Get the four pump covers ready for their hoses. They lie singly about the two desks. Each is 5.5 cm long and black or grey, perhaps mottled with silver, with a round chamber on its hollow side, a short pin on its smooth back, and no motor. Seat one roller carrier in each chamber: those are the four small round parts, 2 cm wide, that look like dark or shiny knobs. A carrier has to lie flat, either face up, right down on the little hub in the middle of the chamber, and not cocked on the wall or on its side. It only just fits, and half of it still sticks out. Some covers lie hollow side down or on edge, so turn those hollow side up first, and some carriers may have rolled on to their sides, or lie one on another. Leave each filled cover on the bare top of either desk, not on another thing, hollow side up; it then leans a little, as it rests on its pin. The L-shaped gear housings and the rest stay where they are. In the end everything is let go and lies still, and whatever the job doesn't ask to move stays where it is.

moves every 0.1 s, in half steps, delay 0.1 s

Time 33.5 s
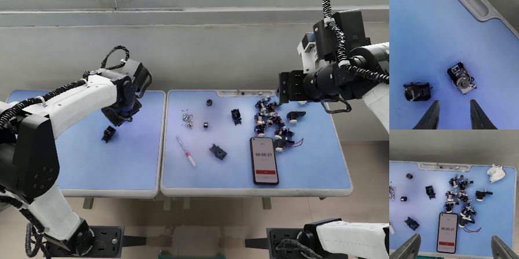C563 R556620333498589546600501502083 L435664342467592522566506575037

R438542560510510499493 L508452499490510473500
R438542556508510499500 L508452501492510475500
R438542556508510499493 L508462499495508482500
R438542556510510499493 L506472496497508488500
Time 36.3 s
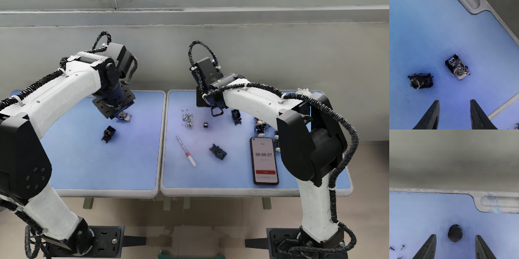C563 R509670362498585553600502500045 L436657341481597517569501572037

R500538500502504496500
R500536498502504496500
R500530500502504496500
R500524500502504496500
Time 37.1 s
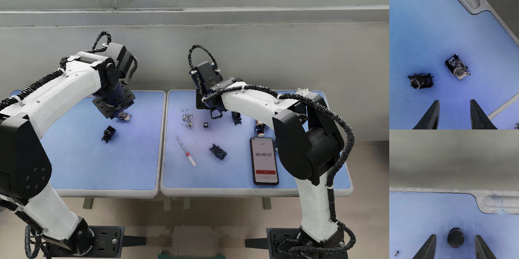C563 R509673362499584554600502499045 L436657341481597517569501572037

R504512498
R502502502
hold
hold
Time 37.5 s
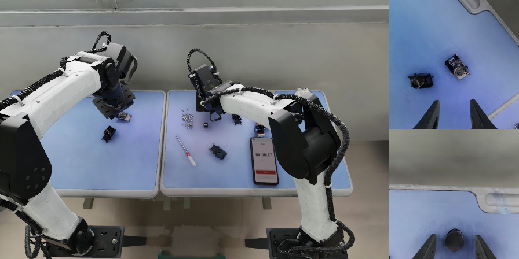C563 R509675362501584554600500499045 L436657341481597517569501572037

hold
hold
R498500500500500502468
R500500500500500500468
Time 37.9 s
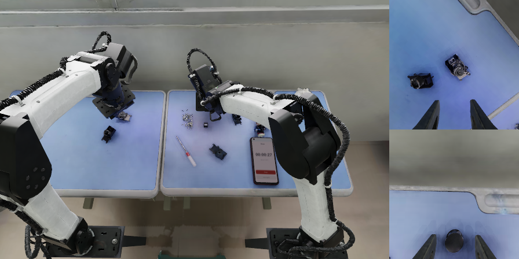C563 R509675362501584554600500498038 L436657341481597517569501572037

R500500500500500500483
hold
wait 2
R504468496504500502490
R508438495508500505490
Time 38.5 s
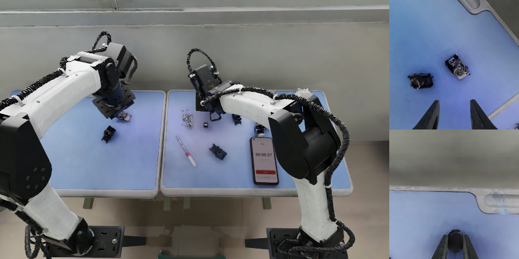C563 R509675362501584555600500498018 L436657341481597517569501572037

R527408486523500510490
R548380479539500515490
R555360482553500520490
R552346500564498525490
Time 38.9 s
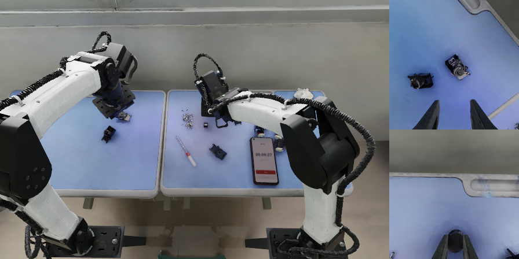C563 R515672355500582558600501498018 L436657341481597517569501572037

R552378500557498522490
R561412494547500515490
R548434501533500510490
R538456503528498508490
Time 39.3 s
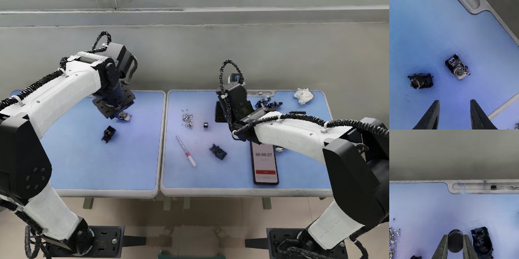C563 R524663350494569572600509499018 L436657341481597517569501572037

R528464506524498508490
R528472502520498507490
R518472505516498505490
R509468511514496505490
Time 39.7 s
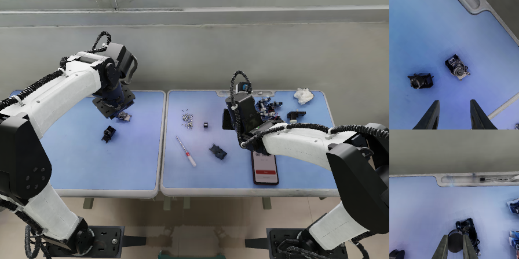C563 R529666347495567574600509499018 L436657341481597517569501572037

R503466514514496505490
R503470512512496505490
R505478510508496503490
R505482508506498502490
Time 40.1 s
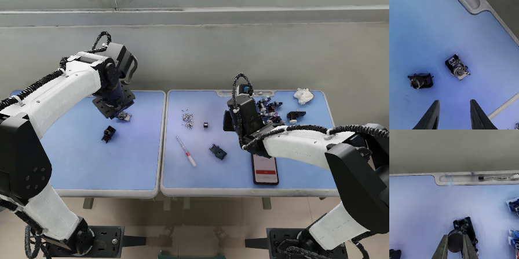C563 R529667346495566575600509499018 L436657341481597517569501572037

R505486508506498502490
R505490508
R505490508
R505488508
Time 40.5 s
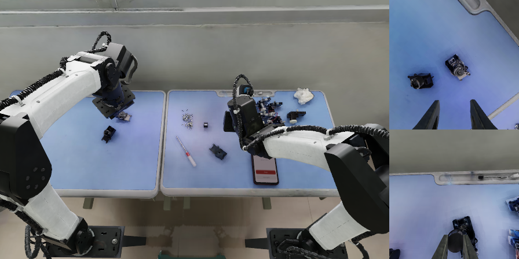C563 R529667346494566575600509499018 L436657341481597517569501572037

R505488508
R505488508
R505488510
R505486510
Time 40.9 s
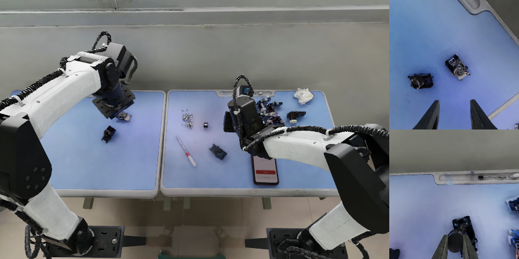C563 R530667346494565575600509499018 L436657341481597517569501572037

R503488508
R500490504
R496492502
R496492500
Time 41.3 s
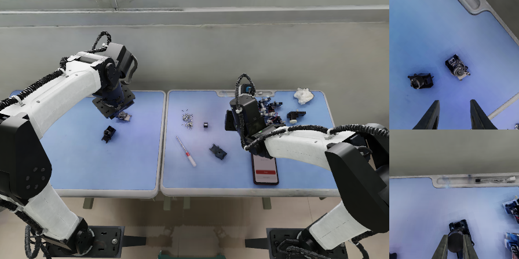C563 R531667347495565576600509499018 L436657341481597517569501572037

R496492500
R498492500
R498492502
R500492502
